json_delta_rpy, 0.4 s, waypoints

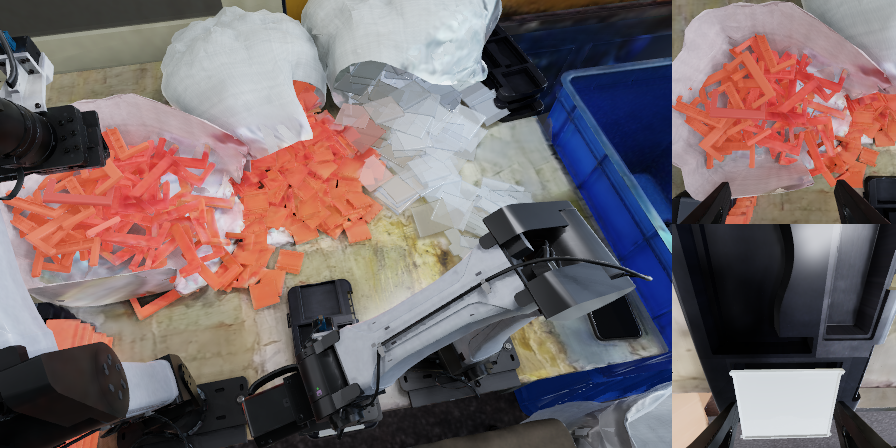R -42 -14 38, -1 -2 -100, -1 -100 2, 69. L 281 268 310, 48 2 -88, 1 -100 -1, 75. Camera -121 1 739, 49 -9 -87, -19 -98 0

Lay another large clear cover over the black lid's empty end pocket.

{"right": {"position": {"x": 18.6, "y": -5.1, "z": 33.4}, "rotation": {"roll": 0.3, "pitch": 0.3, "yaw": 0.3}, "grip": 0.87}, "left": {"position": {"x": 13.5, "y": -17.5, "z": -33.8}, "rotation": {"roll": 5.9, "pitch": 8.2, "yaw": -15.8}, "grip": 0.38}}
